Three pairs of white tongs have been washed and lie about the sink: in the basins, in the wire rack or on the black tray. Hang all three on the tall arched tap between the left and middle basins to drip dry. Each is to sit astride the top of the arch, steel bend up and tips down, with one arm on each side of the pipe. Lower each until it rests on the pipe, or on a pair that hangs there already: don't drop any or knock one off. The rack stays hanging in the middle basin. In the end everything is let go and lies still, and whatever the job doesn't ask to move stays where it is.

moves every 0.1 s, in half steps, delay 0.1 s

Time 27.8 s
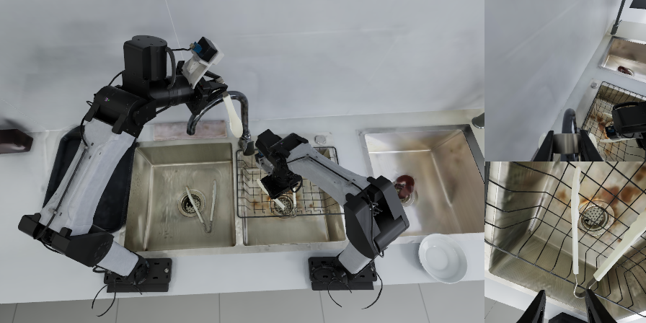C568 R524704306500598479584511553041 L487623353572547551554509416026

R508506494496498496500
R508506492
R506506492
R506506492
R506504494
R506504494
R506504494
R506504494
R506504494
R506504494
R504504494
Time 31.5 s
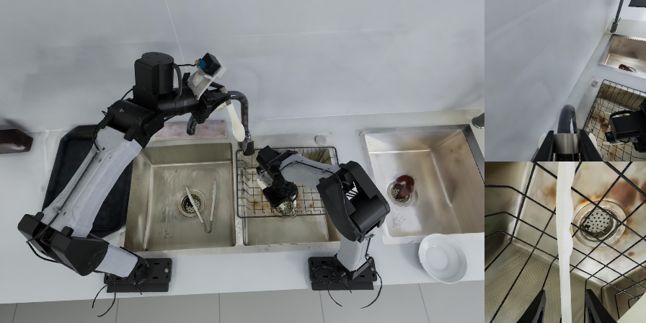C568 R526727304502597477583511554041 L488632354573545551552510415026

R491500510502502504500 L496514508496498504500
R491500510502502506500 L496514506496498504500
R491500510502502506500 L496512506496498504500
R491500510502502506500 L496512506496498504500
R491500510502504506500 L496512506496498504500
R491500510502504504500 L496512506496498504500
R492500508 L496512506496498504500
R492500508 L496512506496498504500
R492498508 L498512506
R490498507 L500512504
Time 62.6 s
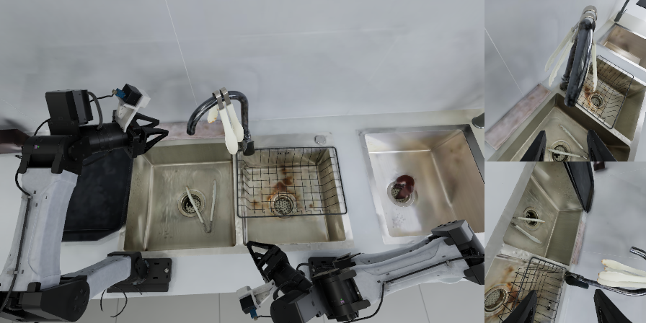C568 R503677264435547560474412540059 L448640333568556547564485424042

L489580483462474506500
L491564483468478504500
L489568485468476506500
L487574485468472508500
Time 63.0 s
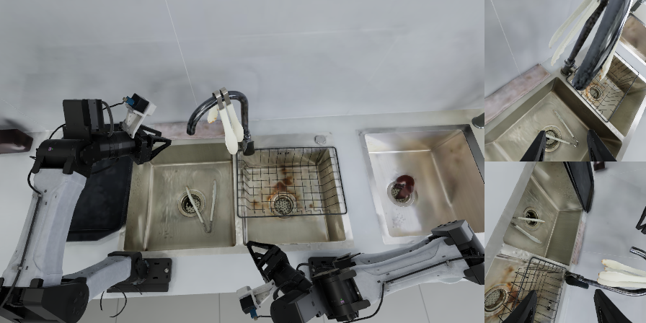C568 R503677264435547560474412540059 L447651331561565544572476435042

L489564485472478506500
L489570485470474506500
L489574489470470506500
L493566488472476506500
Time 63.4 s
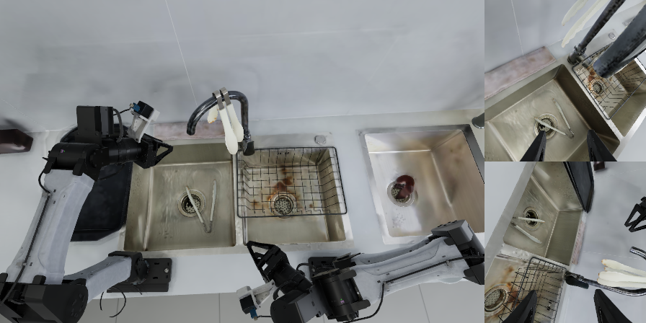C568 R503677264435547560474412540059 L446661330554573542580471447042

L493572488470474506500
L494578492468472506500
L497576490468476506500
L495586486466474508500
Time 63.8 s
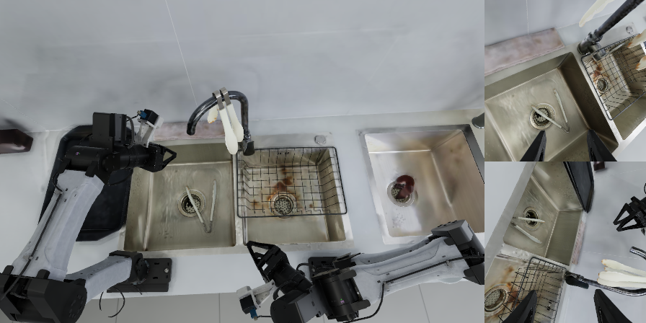C568 R503677264435547560474412540059 L445671328546580538586468461042

L493588484466470508500
L495578482470474508500
L493584478467472510500
L493586478467470512500
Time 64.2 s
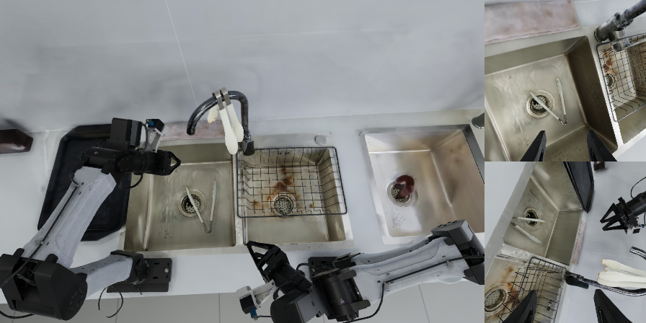C568 R503677264435547560474412540059 L445682326539587531591467476042

L491578475469472510500
L491586473469470512500
L494588472469468512500
L496580472471470512500
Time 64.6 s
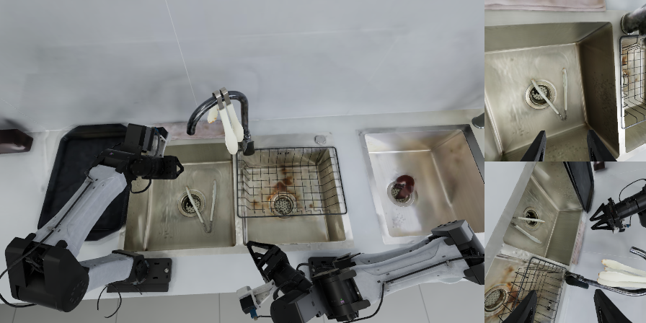C568 R503677264435547560474412540059 L445693324531592525595470492042

L500584470471468512500
L500586470473466513500
L502584470475468513500
L498588464475466515500
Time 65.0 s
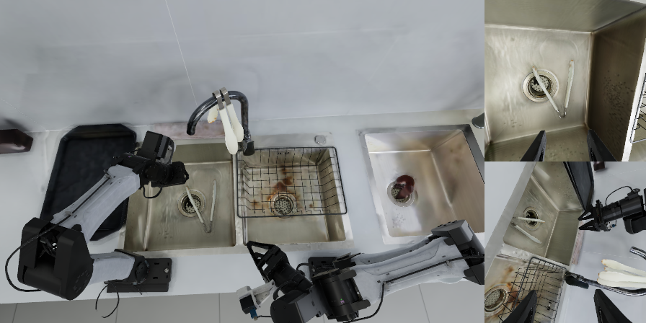C568 R503677264435547560474412540059 L447705321524595518596474508042

L498588462477462517500
L496582462477464517500
L494584456479462519500
L489584453481460521500
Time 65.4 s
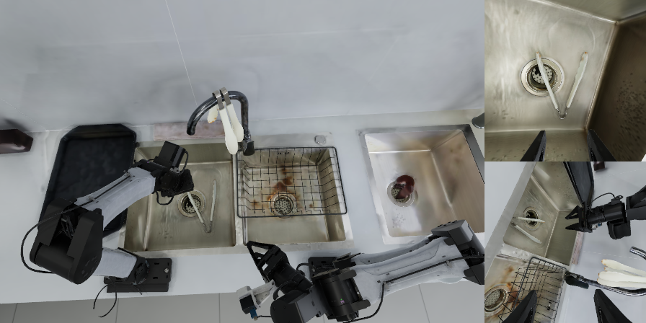C568 R503677264435547560474412540059 L449717316516598512595482524042

L487580451483464521500
L482574455483468519500
L480564463487472517500
L480556465489476515500
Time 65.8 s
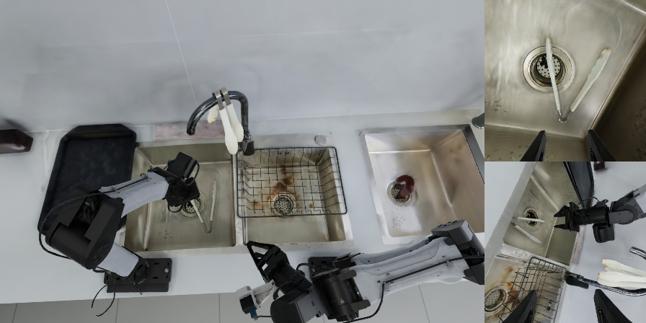C568 R503677264435547560474412540059 L450728311508599509592489538042

L480544467489482513500
L480540471489488511500
L479536477491492512500
L479536475489494511500
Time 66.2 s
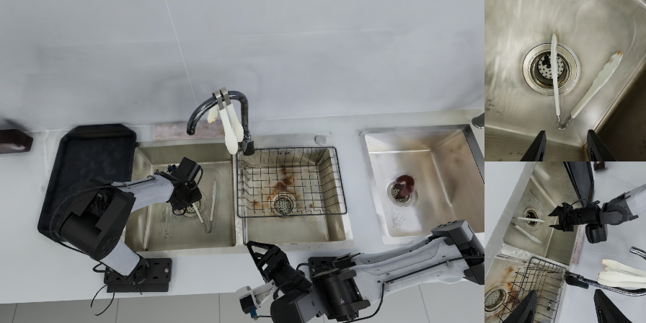C568 R503677264435547560474412540059 L450733310506599509589491545042

L479534473489496511500
L480530471489498511500
L480530471487498511500
L478530469487498511500
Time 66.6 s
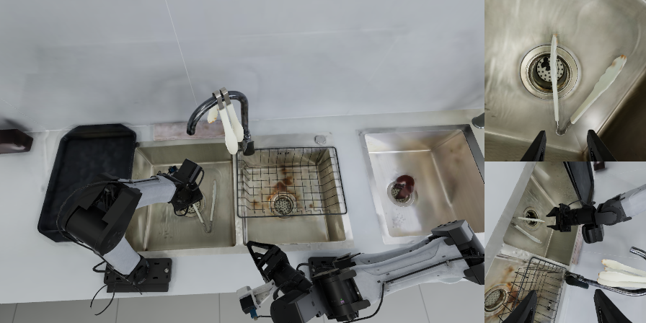C568 R503677264435547560474412540059 L450736311505599510588491547042

L478526469487498511500
L478522469487500509500
L478520469487500509500
L478518469487500511500
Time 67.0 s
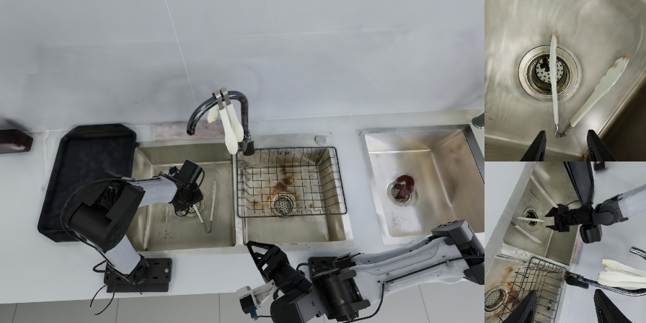C568 R503677264435547560474412540059 L450738311505599511588490547042

L476518467485500511500
L476518467485500511500
L476518467485500511500
L476516467485500511500
L476516467485500511500
L476516467485500511500
L476516467485500511500
L476516467485500511500
L476516467485500511500
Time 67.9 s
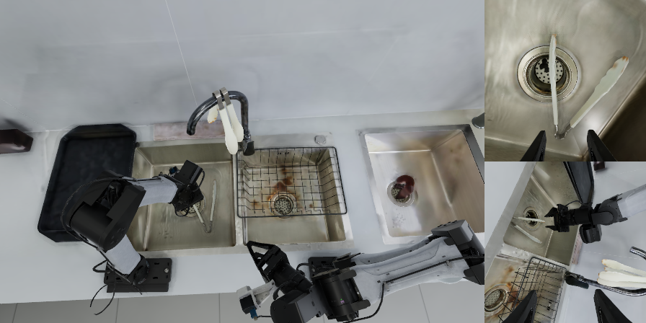C568 R503677264435547560474412540059 L450738311505599511588490547042

L478514469487500511500
L481508475490500507500
L489504483494500506500
L493502490
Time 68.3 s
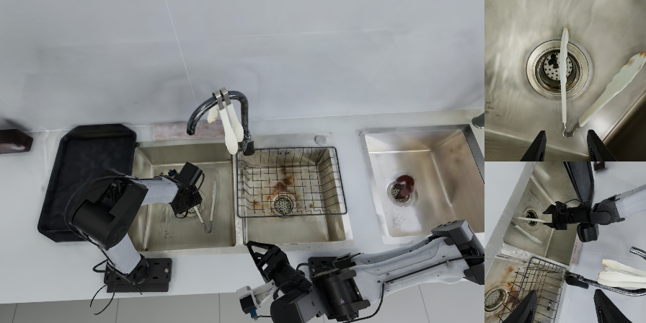C568 R503677264435547560474412540059 L448740308502600506588495547042

L494502492
L494502492
L494502492
L494502492
L494502492
L494502492
L496502494
L498500496
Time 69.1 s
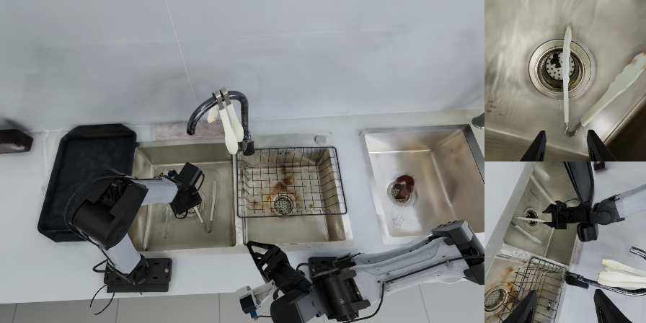C568 R503677264435547560474412540059 L447740307501600505588497547042

hold
hold
hold
hold
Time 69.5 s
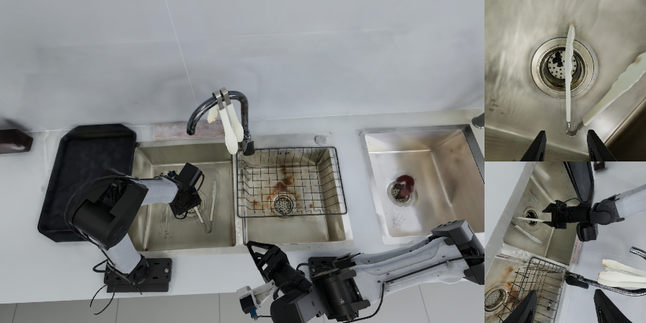C568 R503677264435547560474412540059 L447740307500600504588498547042

L502512504
L504526506
L505546510502502500500
L509558517506502498500
L513560523510502497500
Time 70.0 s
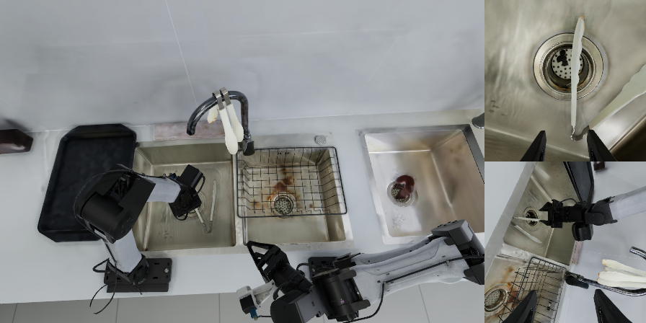C568 R503677264435547560474412540059 L446745305498600501588501547042

L515554525512502495500
L515542527512502495500
L515534525512502495500
L513528523510502495500
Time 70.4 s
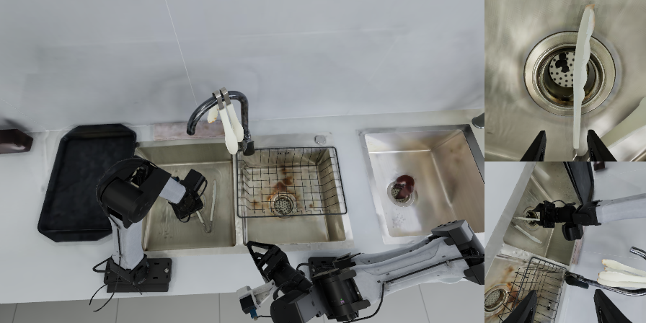C568 R503677264435547560474412540059 L446754305498600502588501547042

L513524521510502495500
L511518519508502496500
L511514519508502496500
L511514519506502496500
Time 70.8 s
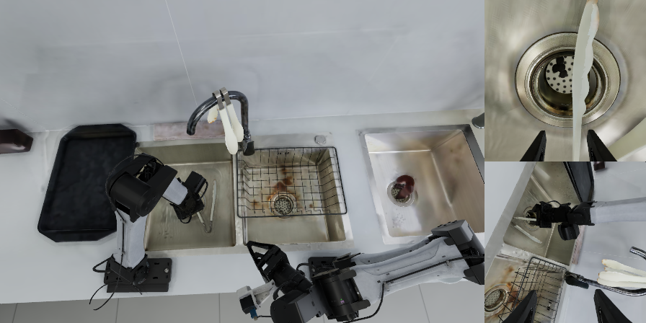C568 R503677264435547560474412540059 L446758306498600503588500547042

L511516519506500496500
L511514519506500496500
L511510517506500496500
L511506517506502496500
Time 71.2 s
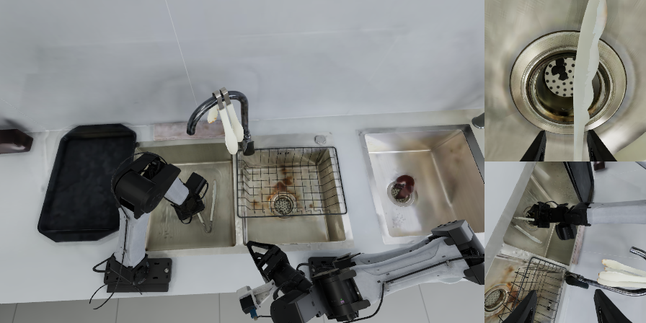C568 R503677264435547560474412540059 L446761306498600503589500547042

L511504519506502496500
L509502517506502496500
L509500517506500496500
L509500515506500496500
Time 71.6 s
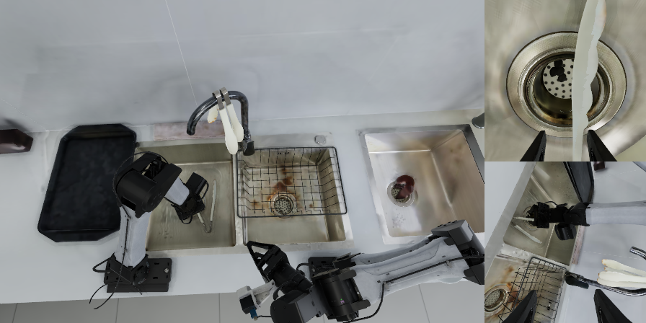C568 R503677264435547560474412540059 L446762306498600504589500546042

L507500514
L507500512
L507500512
L505500510
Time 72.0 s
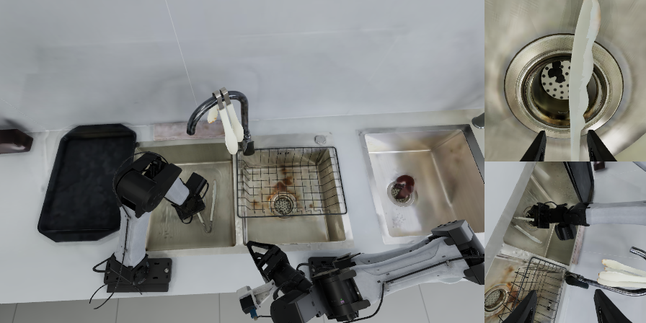C568 R503677264435547560474412540059 L447762306499600504589499546042

L505500510
L505500510
L505500510
L505500510
L506500508
L504500506
L504500504
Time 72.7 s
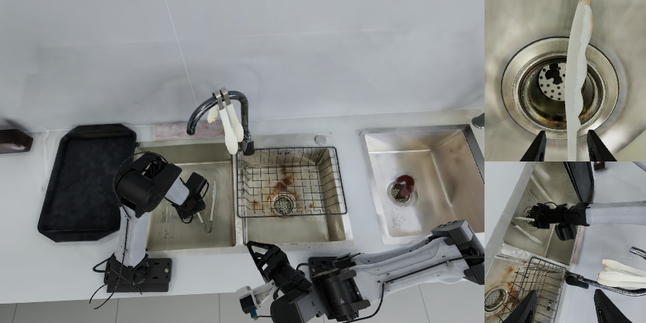C568 R503677264435547560474412540059 L447762307500600506589498546042

L502500504
hold
hold
L502500502500500500460
L502500502500500500460
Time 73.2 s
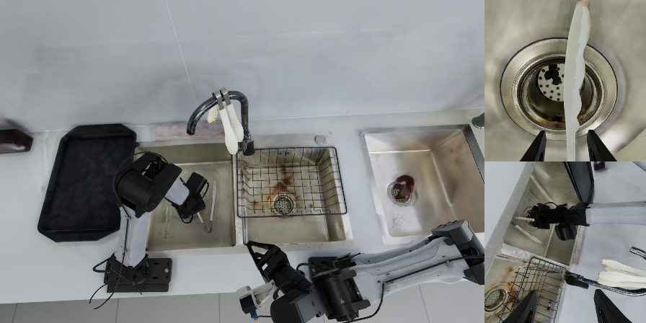C568 R503677264435547560474412540059 L447762307500600506589498546031

L502500502500500500480
L500502502500502500493
L500500502500502500494
L500500500500502500494
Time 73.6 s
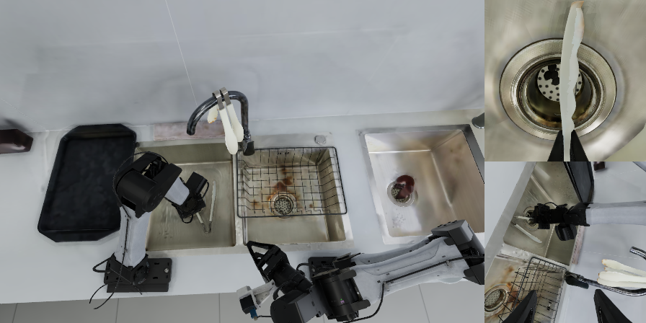C568 R503677264435547560474412540059 L447762308500600506588497547008

L500500502
L502500502
L502500502
L500500502
L502486502
L502470502
L500444502498504496494
L502416504496506492494
L500406508491512479494
L496412502484518469494
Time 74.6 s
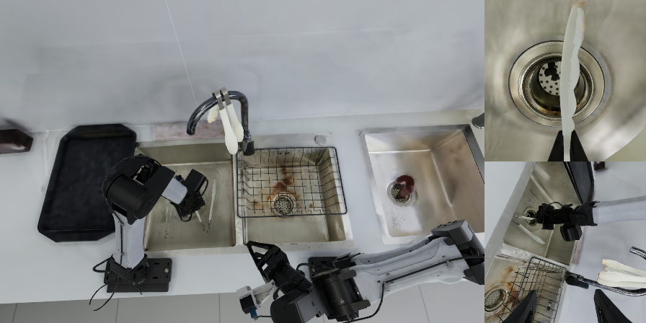C568 R503677264435547560474412540059 L448754309501600507589496544008

L490420493480524461494
L497420490481530453494
L510408493489534447494
L522398497497536444494
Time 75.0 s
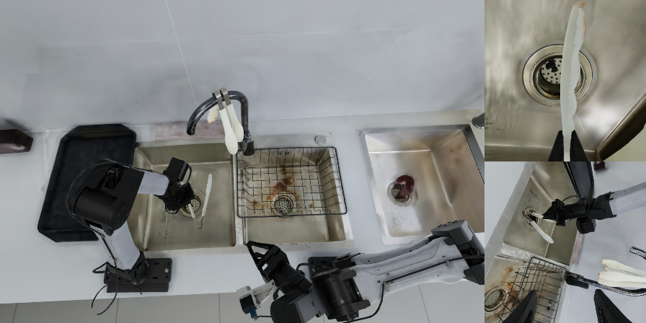C568 R503677264435547560474412540059 L444743310517599499591485540008

L547388485501542448494
L566382470501546452494
L583386448498548462494
L594390431494550468494
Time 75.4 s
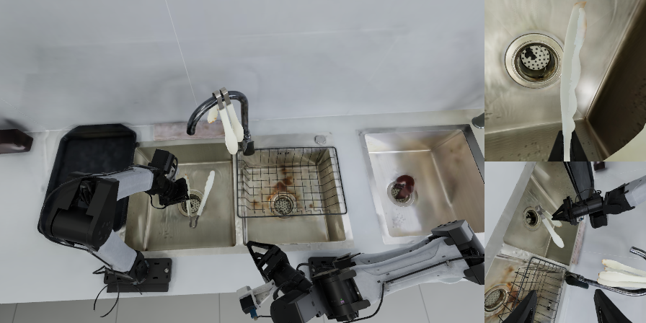C568 R503677264435547560474412540059 L448729310536593495591467524008

L595392417489548475494
L589388413487546479494
L585384416487544485494
L582380420487546489494
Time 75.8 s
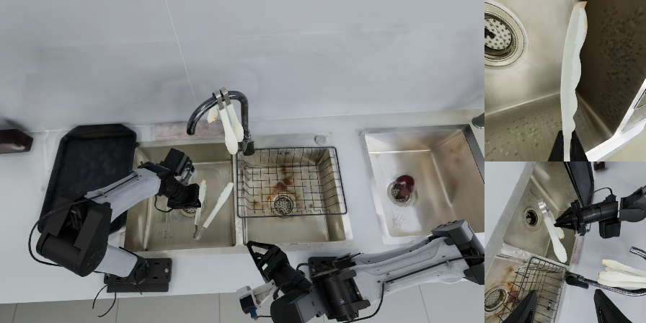C568 R503677264435547560474412540059 L462715299540590482592460500008

L582382426484548493494
L580384428484548497494
L566398431484542499494
L552418431482536503494
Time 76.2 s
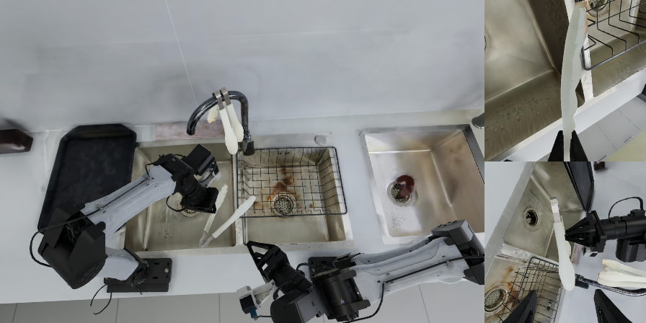C568 R503677264435547560474412540059 L476698292534589471588459476008

L527446439480526503494
L515462453482518503494
L508470464486512499494
L510472470488508497494
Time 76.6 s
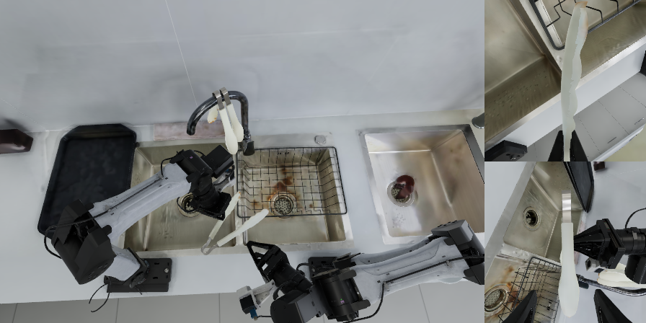C568 R503677264435547560474412540059 L482692285526589463585461466008

L513478473492508496494
L515484477492508494494
L513490481492506494494
L513492485492504494494
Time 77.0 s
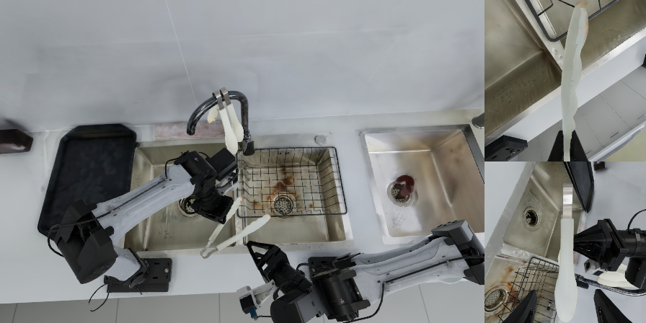C568 R503677264435547560474412540059 L483691283523589460585461463008

L511490487494504494494
L511488489494502492494
L511486491494502492494
L509486490494502492494
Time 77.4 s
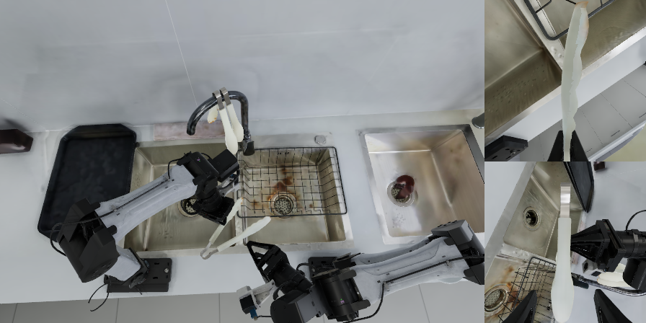C568 R503677264435547560474412540059 L483692282522589460584462462008

L511486491494502492494
L509486490494502492494
L509486490494500492494
L511486491494500492494
L509486490494500492494
L509486490494500492494
L509486490494500492493
L509486490494500492494
L509486490494500492494
L508486492494500494494
L506488494496500494494
L504490496
